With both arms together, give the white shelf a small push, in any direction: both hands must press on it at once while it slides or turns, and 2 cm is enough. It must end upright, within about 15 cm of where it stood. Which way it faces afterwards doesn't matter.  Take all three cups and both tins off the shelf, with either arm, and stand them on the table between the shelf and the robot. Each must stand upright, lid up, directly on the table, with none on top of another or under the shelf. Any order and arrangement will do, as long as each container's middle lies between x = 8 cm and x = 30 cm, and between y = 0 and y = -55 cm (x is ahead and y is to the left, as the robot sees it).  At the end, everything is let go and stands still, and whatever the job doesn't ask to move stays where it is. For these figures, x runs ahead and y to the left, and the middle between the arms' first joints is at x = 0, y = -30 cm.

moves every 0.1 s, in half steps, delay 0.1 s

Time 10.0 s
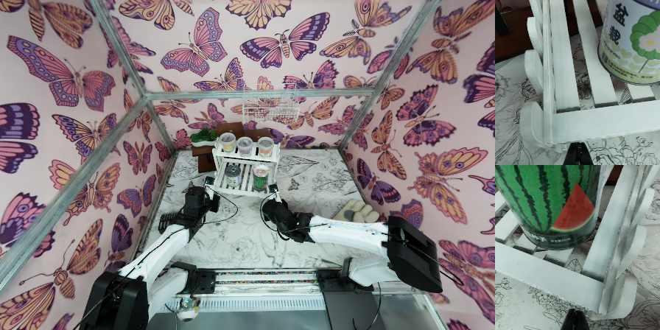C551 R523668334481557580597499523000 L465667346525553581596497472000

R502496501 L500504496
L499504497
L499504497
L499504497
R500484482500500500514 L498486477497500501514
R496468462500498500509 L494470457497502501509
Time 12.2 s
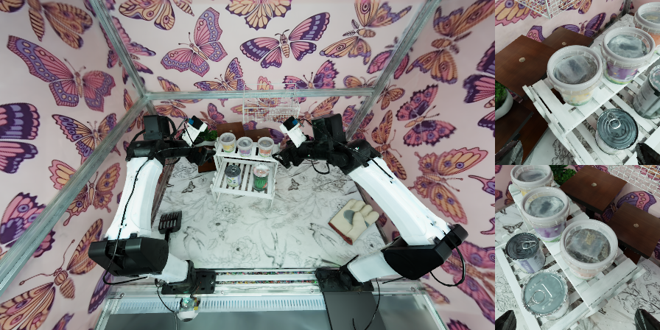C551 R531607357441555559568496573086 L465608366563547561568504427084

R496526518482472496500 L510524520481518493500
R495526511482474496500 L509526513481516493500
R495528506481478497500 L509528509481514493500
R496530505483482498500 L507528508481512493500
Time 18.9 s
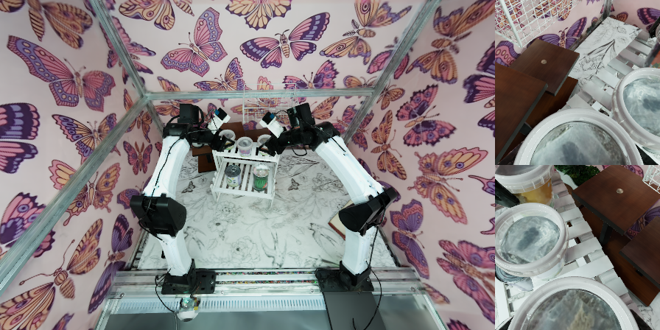C551 R516614372432559544553498585069 L484614383573549549557497418069

R500494487493500496490 L498486486
R504524493487500494490 L499508493493502501490
R503526499489500495490 L499510497
R501516503493500496490 L498504499
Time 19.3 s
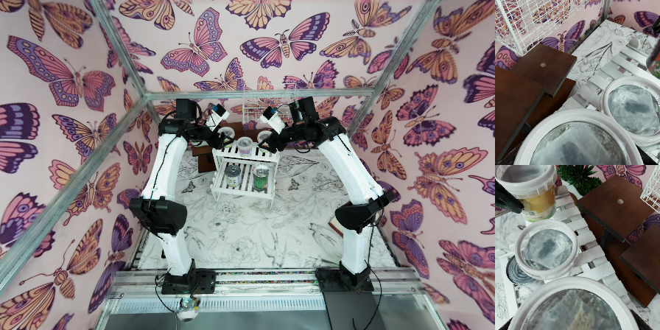C551 R516610370432559543553499585069 L484610381573549548557496418069

R501506503
hold
L500496500
L502496501
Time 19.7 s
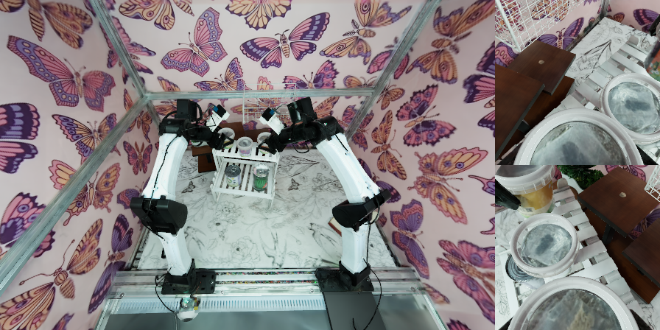C551 R516611370433561542553500585069 L484611380573550547557496418069

hold
hold
hold
hold
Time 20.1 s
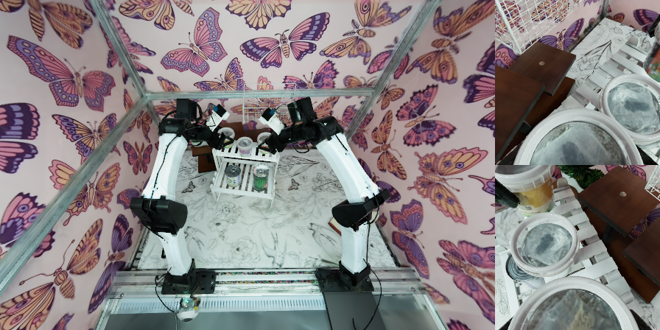C551 R516612370433561542553500585069 L484610380573550547556496418069

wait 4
R499500479 L497498474500498500490
R498500459 L493498450
R499496437 L490496421500496500490
R499464424510502507490 L485472404509494500490
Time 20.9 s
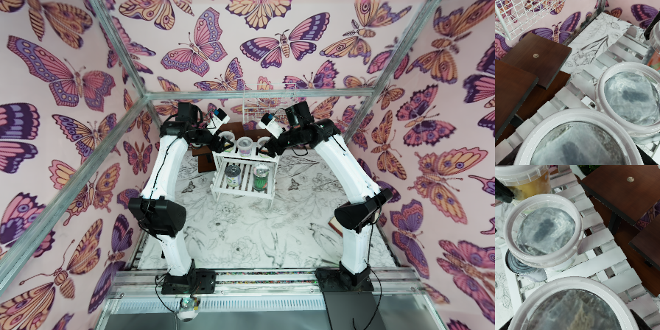C551 R516618367435566537553504585069 L484615377573552544556492418069

R500440422517502511490 L484458401513494500490
R504438446519504511490 L487460431513494500490
R504450451518504509490 L486478437511492501490
R503472448513506506490 L485498435504490500490
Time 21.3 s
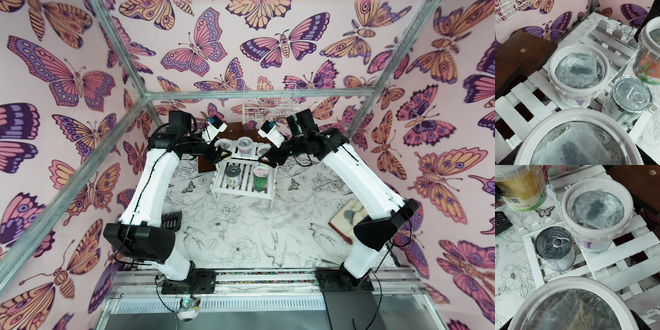C551 R515614355433564538551503586069 L483610363573550547556495417069

R504488433507506504490 L483510416500490500490
R504480446509504504490 L484494437504490502490
R507478450511504505490 L489496437508488502490
R509486449513506506490 L494514435505488503490
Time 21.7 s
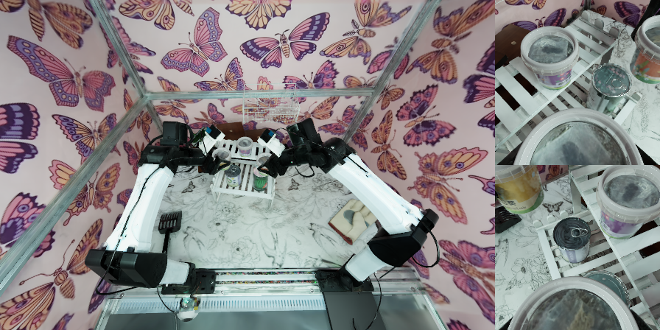C551 R514616345433565537551503586069 L482611351573549547557495418069

R513504437509506504490 L496536422501486503490
R509498451510506507490 L497520443504488502490
R510500462512506508490 L506522452505488503490
R510512470512506508490 L510536456505488503490
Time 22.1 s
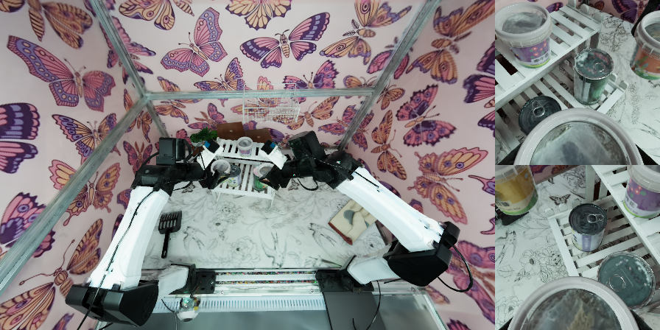C551 R515619335434565537551503586069 L482615340572550549559495419069

R514530462510506507490 L517556446501486503490
R508516470510504507490 L508540461504486502490
R509516478512504508490 L510534471506484501490
R509520487513506509490 L513542478507484499490
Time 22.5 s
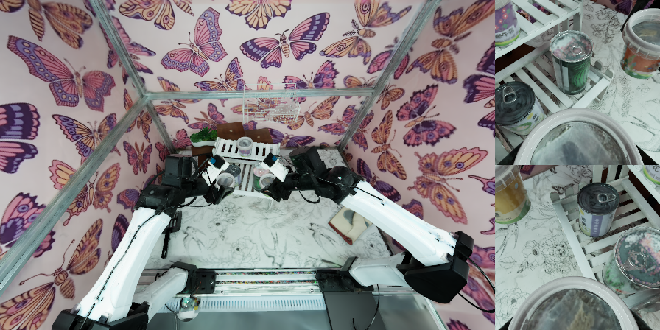C551 R517627329435566537551503586069 L486623330571551548559494419069

R513540482512504508490 L522562469504484500490
R509526487510504507490 L511544481504484500490
R507524490511504510490 L512538486509482500490
R506524492514504512490 L513538486510480498490
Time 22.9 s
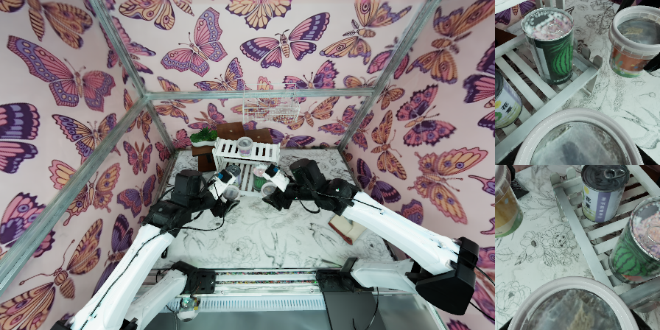C551 R519636325435566538552502585069 L491632323570552549560494420069

R512542486513504511490 L519558474507480499490
R509526491512504508490 L510540485507480499490
R505524494513504509490 L509536491508478497490
R505524494513504511490 L512538490511478496490
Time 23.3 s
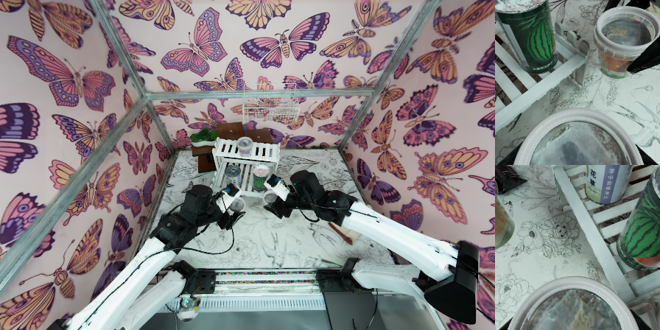C551 R521645322435566538552503585069 L495641316570553548560495420069

R511542487513502511490 L520554478508478497490
R508528493512502508490 L510540489508480497490
R505526494511504510490 L508536497509476495490
R504526493513504511490 L511536496511474492490
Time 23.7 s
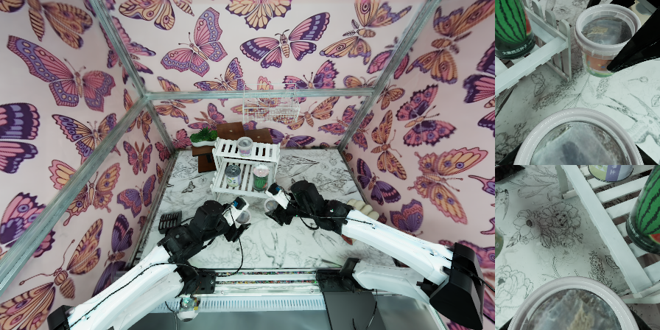C551 R523655319435566538552502585069 L500651310568554549561496421069

R508542488513504511490 L519550480510476494490
R508530493512504508490 L511534492510478494490
R506528496512504508490 L507530499511472492490
R504526497513504511490 L511532501512472488490
